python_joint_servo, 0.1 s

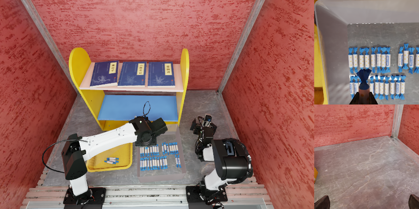R joints -1 91 15 62 11 6, 372 -344 115, 95 -21 -23, -23 -97 -5, 93. L joints -60 107 95 -70 -16 -63, 227 -5 152, 30 3 -95, 6 -100 -1, 11. Camera -118 -62 887, 63 0 -77, -1 -100 -1
right.servo_j([-0.016, 1.586, 0.255, 1.090, 0.192, 0.103])
right.gripper.move(0.093)
left.servo_j([-1.054, 1.875, 1.650, -1.220, -0.280, -1.097])
left.gripper.move(0.011)

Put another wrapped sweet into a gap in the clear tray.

left.servo_j([-1.078, 1.968, 1.675, -1.143, -0.288, -1.130])
left.gripper.move(0.007)
